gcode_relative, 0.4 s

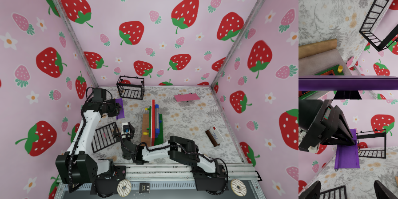R 226 224 201, 95 30 3, 30 -93 -23, 80. L 328 242 236, 52 -40 -75, 85 15 51, 6. Camera -117 65 878, 62 -1 -78, -1 -100 0

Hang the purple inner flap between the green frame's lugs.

T1 G91 G1 X-31.9 Y-21.2 Z25.6 A-3.9 B0.4 C0.7 S80.2
T2 G91 G1 X-0.2 Y-7.8 Z-4.1 A4.2 B-2.9 C-8.6 S0.0
